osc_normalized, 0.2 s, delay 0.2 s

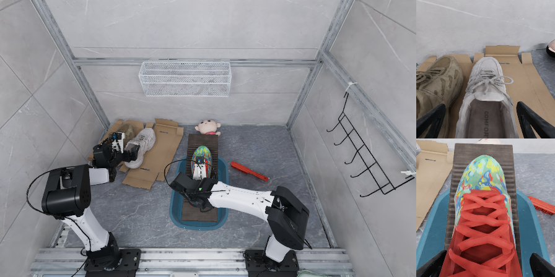R 279 -32 160, 77 -6 -64, -5 -100 4, 94. L 480 341 120, 92 -19 -33, -20 -98 1, 94. Camera -129 -52 899, 65 -1 -76, 0 -100 1

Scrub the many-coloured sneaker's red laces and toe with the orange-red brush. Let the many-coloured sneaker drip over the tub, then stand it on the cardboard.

[-0.037, -0.028, 0.128, 0.023, -0.016, 0.143, -0.88, -0.087, -0.045, 0.152, 0.006, -0.010, 0.037, -1.00]
